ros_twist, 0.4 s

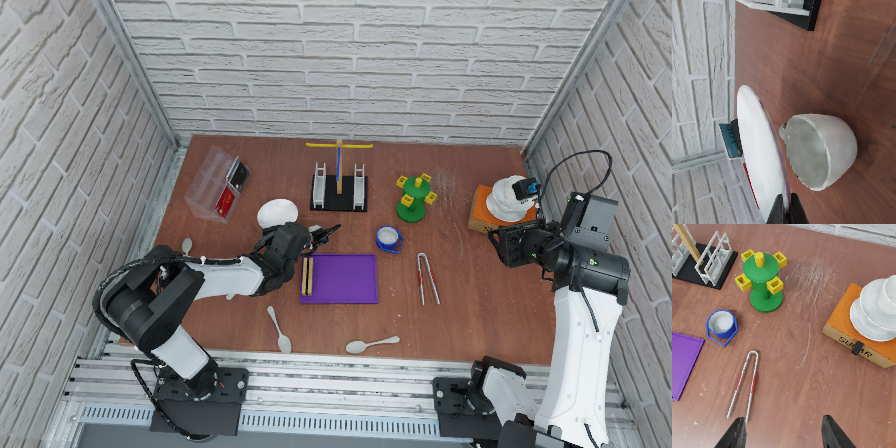R 251 -310 290, 68 21 -70, 29 -96 -1, 45. L 360 168 94, 85 18 -50, -47 -17 -86, 4. Camera -150 -5 932, 54 3 -84, 4 -100 -1

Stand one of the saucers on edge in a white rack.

right_twist: {linear: {x: 0.000, y: 0.000, z: 0.000}, angular: {x: 0.00, y: 0.00, z: 0.00}}
right_gripper: {position: 0.045}
left_twist: {linear: {x: 0.113, y: -0.041, z: 0.074}, angular: {x: -1.36, y: 0.21, z: 0.22}}
left_gripper: {position: 0.000}
